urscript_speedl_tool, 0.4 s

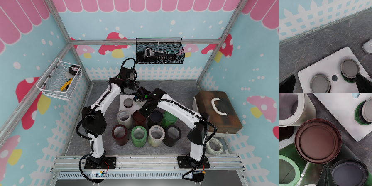R 35 688 376, -17 98 14, 65 0 76, 0. L -57 645 611, 27 70 66, 92 1 -39, 99. Camera 878, 0 78 63, 100 0 0

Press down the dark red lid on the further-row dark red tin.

speedl(in_tool([0.043, -0.019, 0.074, 0.01, -0.11, -0.05]), a=5) # right
rq_move(255) # right
speedl(in_tool([-0.034, -0.021, 0.045, 0.02, -0.09, -0.02]), a=5) # left
rq_move(0) # left
